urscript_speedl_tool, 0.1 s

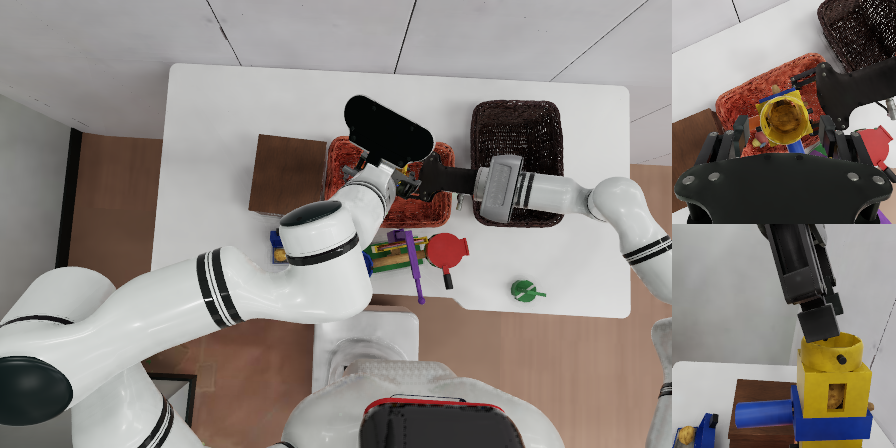R 118 696 150, -87 43 22, 18 -14 97, 44. L 82 580 132, 28 87 40, 86 -4 -51, 58. Camera 955, -1 100 8, 100 1 0

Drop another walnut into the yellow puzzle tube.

speedl(in_tool([-0.087, 0.024, -0.059, -0.20, 0.01, -0.05]), a=5) # right
rq_move(255) # right
speedl(in_tool([0.001, -0.002, -0.070, 0.00, 0.00, 0.00]), a=5) # left
rq_move(1) # left
